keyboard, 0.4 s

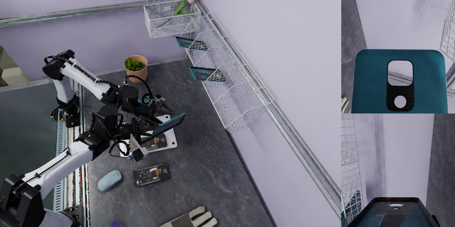R -64 687 389, 94 29 20, -28 96 -9, 76. L -8 710 455, 94 24 -26, 27 -96 12, 92. Camera 929, 0 82 57, 100 0 0

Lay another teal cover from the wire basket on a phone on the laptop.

R> a1 w2 x14 L> f2 s1
